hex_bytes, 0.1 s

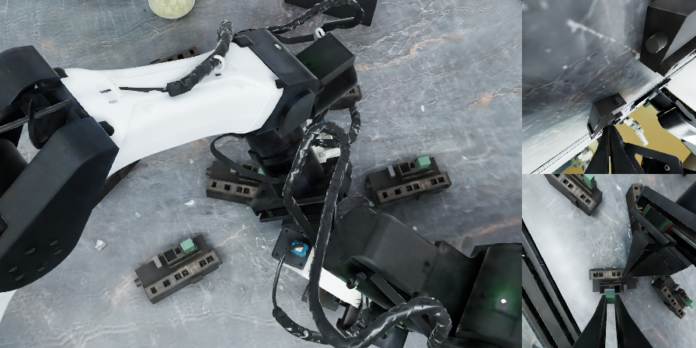R 97 629 134, -31 90 30, 38 -17 91, 13. L 85 661 186, 44 72 -53, 84 -53 -3, 0. Camera 701, 1 93 37, 100 -1 0

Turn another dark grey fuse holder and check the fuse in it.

7F17F881E800800800F1B800800800800800800FFF
